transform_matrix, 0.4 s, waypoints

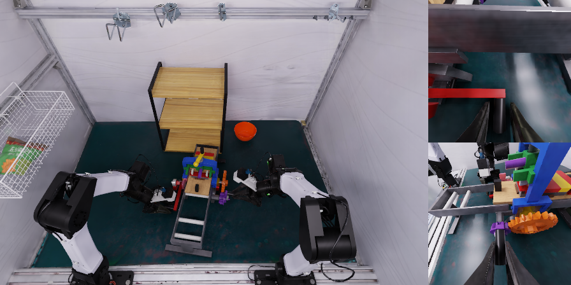R 266 -151 111, 7 85 -52, 98 -16 -13, 17. L 258 111 21, -12 -72 -69, -99 16 1, 34. Camera -139 -67 873, 66 0 -75, -1 -100 0
right matrix: 0.190 0.979 0.072 0.266 0.497 -0.159 0.853 -0.151 0.847 -0.126 -0.517 0.111; gripper: 0.017
left matrix: -0.104 -0.987 -0.119 0.258 -0.679 0.158 -0.717 0.111 0.727 0.006 -0.687 0.021; gripper: 0.034

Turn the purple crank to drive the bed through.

right matrix: 0.205 0.977 0.062 0.263 0.479 -0.155 0.864 -0.149 0.854 -0.147 -0.500 0.113; gripper: 0.015
left matrix: -0.104 -0.987 -0.119 0.257 -0.679 0.158 -0.717 0.111 0.727 0.007 -0.687 0.021
